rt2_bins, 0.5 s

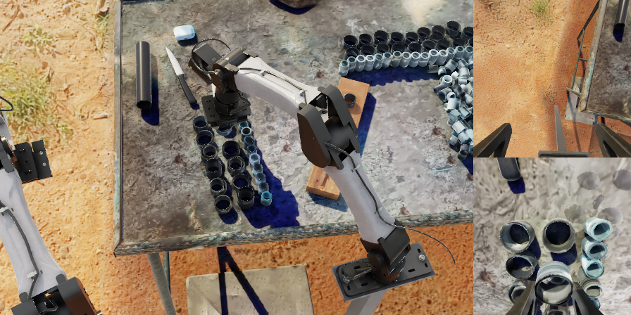R 432 -74 62, 15 4 -99, -2 -100 -4, 39. L 281 362 295, 46 1 -89, 3 -100 0, 92. Camera -361 130 1255, 50 -15 -86, -28 -96 0

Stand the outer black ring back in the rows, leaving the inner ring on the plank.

0 129 127 128 128 128 128 169 128 128 128 128 128 128 0
